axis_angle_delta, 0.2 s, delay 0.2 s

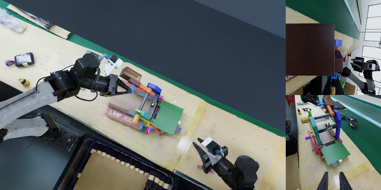R 209 -169 204, 37 83 -41, 91 -40 0, 20. L 264 138 221, 31 -83 -47, 9 -46 88, 8. Camera 64 -26 1053, 24 12 -96, 45 -89 0

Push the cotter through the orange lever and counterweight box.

right rotation: -0.48 0.88 -0.06 0.1; gripper: 2.1
left position: 0.4 -0.1 0.1; rotation: 0.31 -0.84 0.45 0.1; gripper: 0.0
